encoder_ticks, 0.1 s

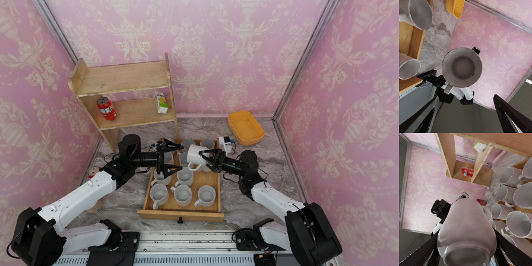R joints 22 69 27 43 -48 78, 264 -66 261, 34 94 1, 22 -7 -97, 74. L joints -29 69 48 5 51 -99, 240 24 292, 15 -97 -18, 40 -11 91, 94. Camera -125 -55 890, 63 0 -77, 0 -100 -1
2303,2837,2356,2542,1501,2933,74,1721,2836,2590,2101,2627,917,94

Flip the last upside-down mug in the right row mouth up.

2302,2835,2359,2550,1500,2935,62,1721,2836,2590,2102,2627,917,95
